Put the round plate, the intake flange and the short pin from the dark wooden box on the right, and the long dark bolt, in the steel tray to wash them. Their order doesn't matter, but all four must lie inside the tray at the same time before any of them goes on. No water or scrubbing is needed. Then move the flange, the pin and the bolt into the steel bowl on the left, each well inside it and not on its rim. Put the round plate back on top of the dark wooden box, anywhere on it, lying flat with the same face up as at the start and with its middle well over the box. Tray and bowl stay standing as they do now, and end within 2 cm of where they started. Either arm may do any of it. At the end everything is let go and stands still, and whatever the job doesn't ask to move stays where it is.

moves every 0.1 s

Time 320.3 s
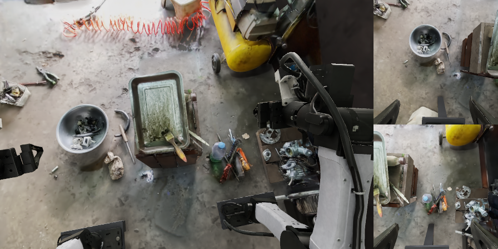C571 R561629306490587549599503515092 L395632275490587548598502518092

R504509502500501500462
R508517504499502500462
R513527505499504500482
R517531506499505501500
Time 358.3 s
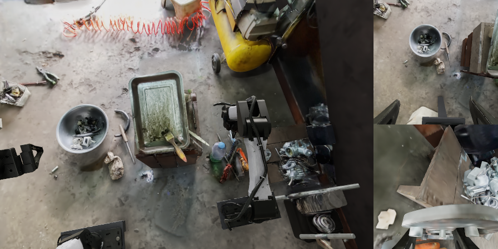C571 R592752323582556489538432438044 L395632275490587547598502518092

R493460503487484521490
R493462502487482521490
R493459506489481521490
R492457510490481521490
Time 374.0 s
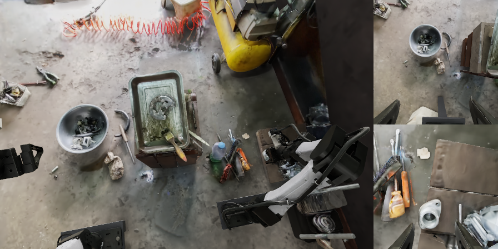C571 R607746300493596529596499529050 L395632275490587547598502518092

R496511499499502504500
R496511499499502504500
R496511499499502504500
R496508498499502504500
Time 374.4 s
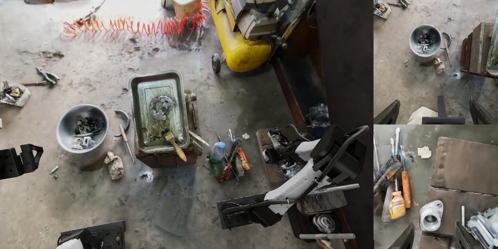C571 R607748300492596528596500528050 L395632275490587547598502518092

R498504500500502503500
hold
hold
R499501498
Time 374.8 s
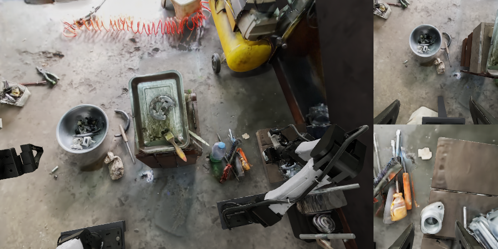C571 R607749300490595529596502526050 L395632275490587547598502518092

hold
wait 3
R498506497
R497510496
R497510496
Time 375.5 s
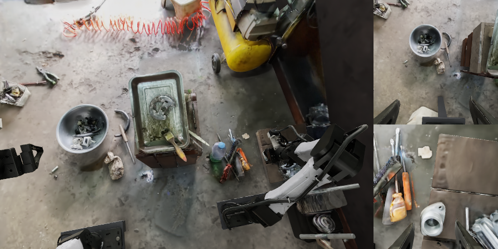C571 R606751300490595528596503526050 L395632275490587547598502518092

R496509496
R497508496
R496509495
R496507495
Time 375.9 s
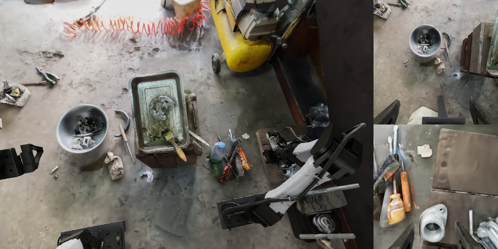C571 R606753299490595529597502526050 L395632275490587547598502518092

R496506495
R496507495
R496506495
R496505495
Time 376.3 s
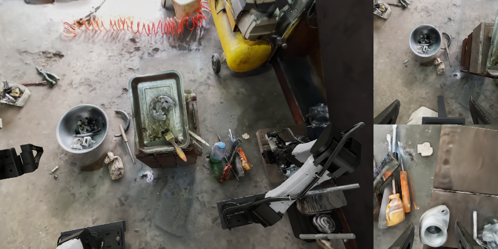C571 R606755299490595529597502526050 L395632275490587547598502518092

R496503496
R497502496
R497501496
R497501497
R497501497
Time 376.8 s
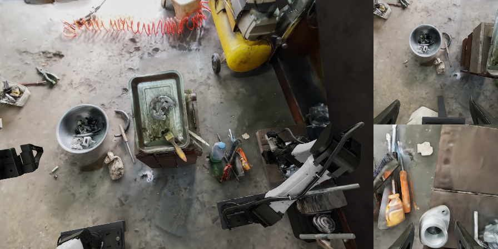C571 R606756299490595529597502526050 L395632275490587547598502518092

R497501496
R497501497499499500460
R498500498500499500460
R499500499500499500468
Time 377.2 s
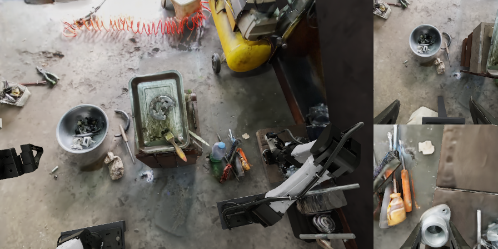C571 R605756298490595528597503526033 L395632275490587547598502518092

R500500500500499500468
R500500500500499500468
hold
hold
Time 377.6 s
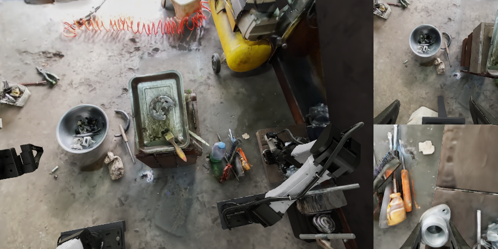C571 R605756298490595528596503526033 L395632275490587547598502518092

hold
hold
R499493500
R499487500
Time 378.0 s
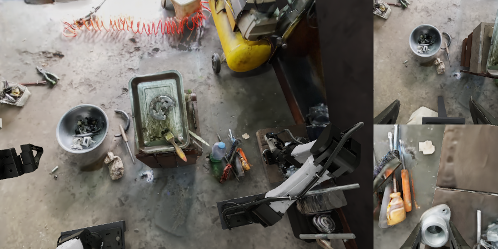C571 R605756298489595528596503527033 L395632275490587547598502518092

R492477504
R486468509
R478455519504500497490
R467447526505499496490
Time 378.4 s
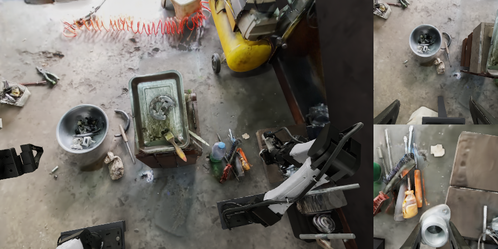C571 R599749297487596527596505528033 L395632275490587547598502518092

R458444526505499497490
R457445525504501497490
R456446523504502497490
R456447523505502497490
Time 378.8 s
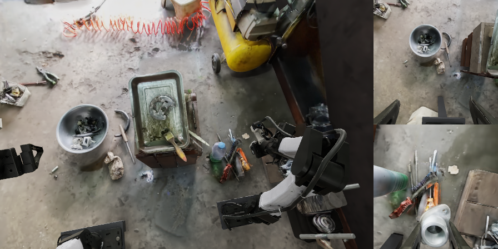C571 R581731303485595528593504536033 L395632275490587547598502518092

R455448523505502497490
R454449523506502498490
R453449524506502498490
R454446529508502497490
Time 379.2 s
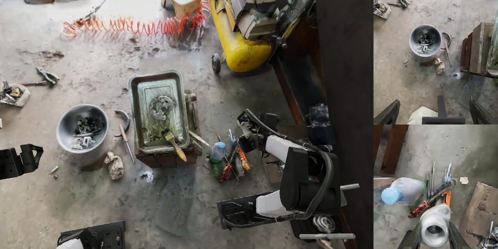C571 R563717306484595526591504542033 L395632275490587547598502518092

R454443534510502497490
R452441535511502498490
R451442534511502498490
R449442533511501499490
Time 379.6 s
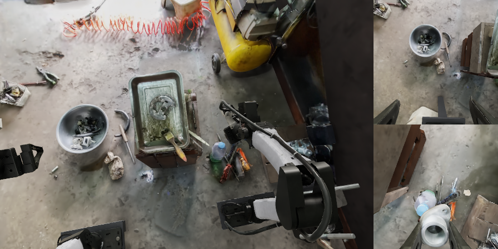C571 R546704313483594529588501548033 L395632275490587547598502518092

R448442533511501499490
R447442532512501499490
R447445531511501500490
R448450528510501500490
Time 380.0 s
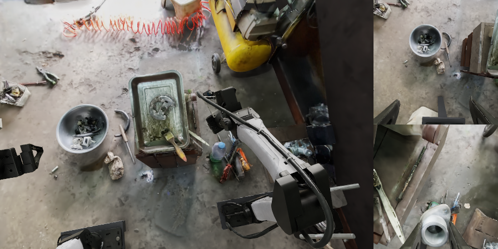C571 R527688321481592534585497553033 L395632275490587547598502518092

R455460524508501499490
R460465521507502499490
R464468520507502499490
R463468520507501500490
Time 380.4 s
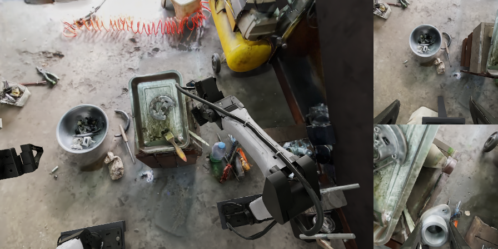C571 R516681325481591536583495555033 L395632275490587547598502518092

R462468519507501500490
R461468518507501500490
R460469518508501500490
R460469518508501501490
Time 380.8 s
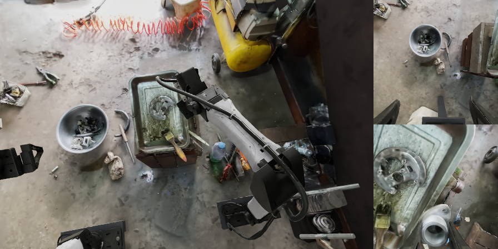C571 R502674331480590538581493558033 L395632275490587547598502518092

R460471518507501501490
R459472518507500501490
R458474517507500500490
R457476516507500500490
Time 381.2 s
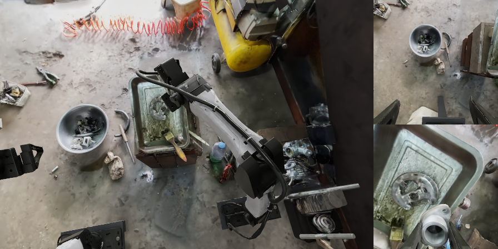C571 R489669335479590539579492561033 L395632275490587547598502518092

R456478517507501501490
R456481517507501501490
R457486517507501501490
R456491516507501501490
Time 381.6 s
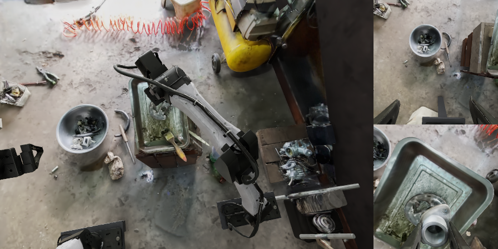C571 R475667340478589540577490563033 L395632275490587547598502518092

R459500514506501501490
R461508513506501502490
R468517510506502501490
R476520507505502501490
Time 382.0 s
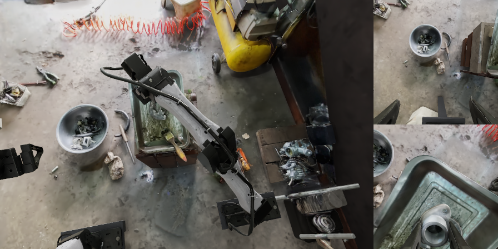C571 R464674344477588541575489565033 L395632275490587547598502518092

R483511505505502501490
R490510502504502500490
R493515500504502500490
R494518498503502499490
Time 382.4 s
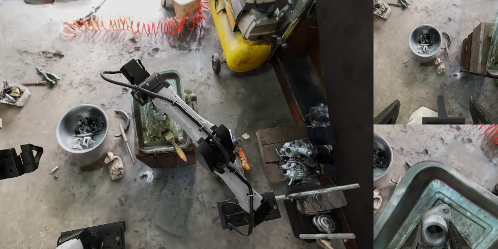C571 R461680347476587543575489565033 L395632275490587547598502518092

R496508496503502499490
R493490499505502501490
R494492498504502501490
R494495498504502501490
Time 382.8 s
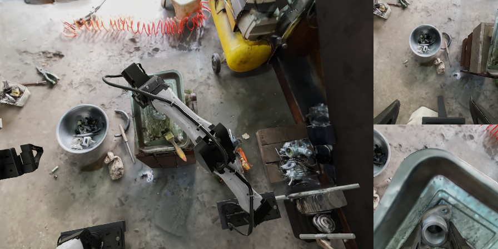C571 R461686346477587543575488565033 L395632275490587547598502518092

R494498498504502501490
R496498497503502500490
R495496497503502501490
R496498495
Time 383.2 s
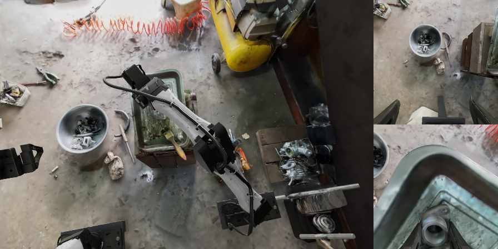C571 R461687347477586545576487564033 L395632275490587547598502518092

R496498495
R496497494
R496497494
R496497494
R496497494
R496497494
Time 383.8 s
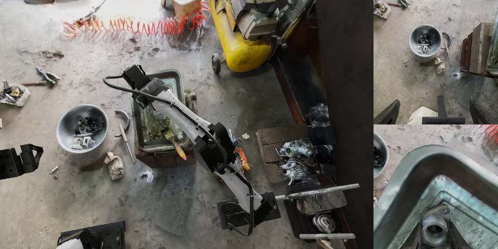C571 R461687347477586545576487564033 L395632275490587547598502518092

R496497494501501500514
R496497495501501500513
R496497496500501500511
R497492500
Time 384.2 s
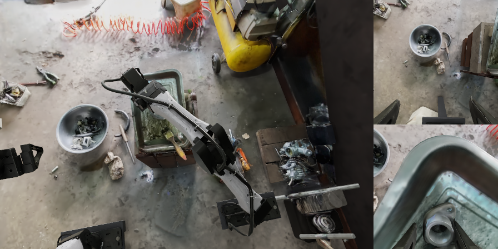C571 R460689345478587544576487564045 L395632275490587547598502518092

R499492503
R499491505503501501500
R499491505
R499492504
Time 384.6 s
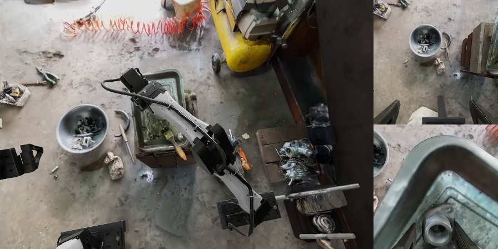C571 R460689345478587544576487563045 L395632275490587547598502518092

R499493503
R500496502
R500497502
R499497501
R499497501
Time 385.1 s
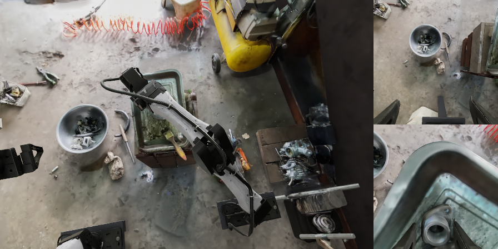C571 R460688346478586546577486563045 L395632275490587547598502518092

R500497501
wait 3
R498494502501499501500
R496489504502499502500
R497480504502500502500
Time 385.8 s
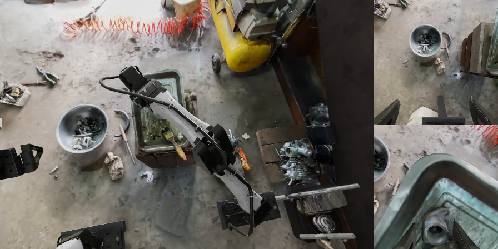C571 R459686346477585547577486563045 L395632275490587547598502518092

R499476501
R510475497
R520476496
R534484491496501497467
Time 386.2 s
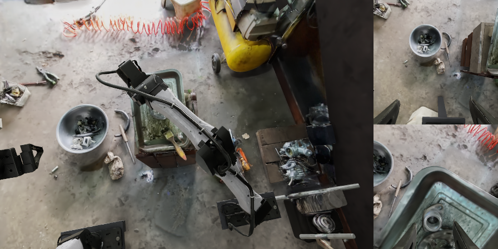C571 R460676345476584548577487562036 L395632275490587547598502518092

R542483489496501497467
R549488491497502497485
R550496492496502497500
R549505490495501497500
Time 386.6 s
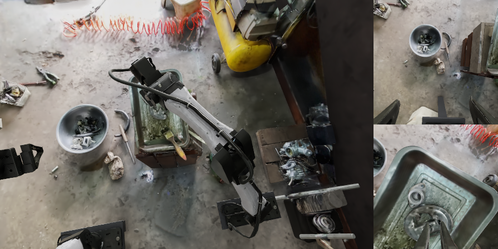C571 R472670343479585548579486560012 L395632275490587547598502518092

R547509488495501497500
R547511487494501497500
R546511487494501497500
R546512487495501497500
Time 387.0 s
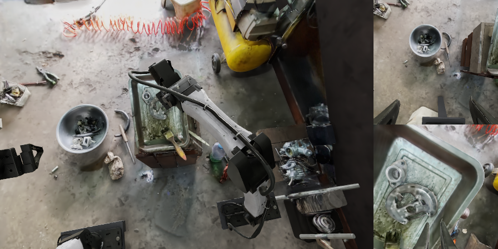C571 R489672339484588545580485558012 L395632275490587547598502518092

R546513487495501497500
R546515486494501497500
R545516486494502497500
R545517486494502496500
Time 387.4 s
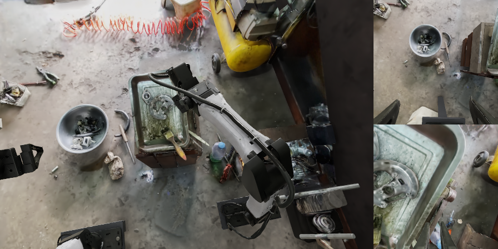C571 R501674337488589544582484555012 L395632275490587547598502518092

R544518486493502496500
R544518486493502497500
R545519485493502497500
R544520484494501497500
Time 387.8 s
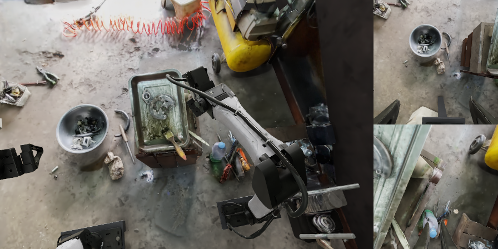C571 R517679333495592540584483551012 L395632275490587547598502518092

R543520484494501497500
R543521484493501496500
R543522484493502496500
R542523484493502497500
